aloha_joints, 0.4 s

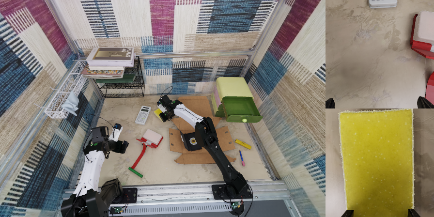R joints 34 152 139 -54 0 0, 496 31 21, 32 21 -92, 57 -82 0, 54. L joints 14 60 39 -38 18 28, 262 312 115, 53 -20 -82, -34 -94 1, 94. Camera -109 46 883, 63 0 -78, -3 -100 -3
[0.240, 1.039, 0.675, -0.666, 0.321, 0.491, 1.00, 0.601, 2.649, 2.423, -0.938, 0.006, -0.001, 0.58]

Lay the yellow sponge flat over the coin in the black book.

[0.240, 1.039, 0.675, -0.666, 0.321, 0.491, 1.00, 0.603, 2.587, 2.418, -0.960, 0.007, 0.000, 0.53]
